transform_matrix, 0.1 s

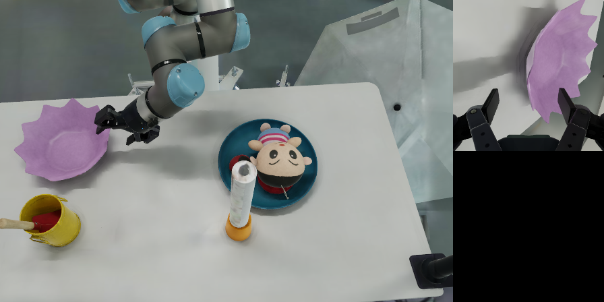R 490 28 77, 27 -62 -74, 29 -68 68, 80. Camera 792 470 887, -42 -18 -89, -41 91 1
matrix: 0.918 0.291 0.270 0.490 0.397 -0.675 -0.622 0.028 0.002 0.678 -0.735 0.077; gripper: 0.080

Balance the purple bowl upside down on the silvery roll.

matrix: 0.918 0.290 0.271 0.494 0.397 -0.676 -0.621 0.021 0.003 0.678 -0.735 0.068; gripper: 0.040
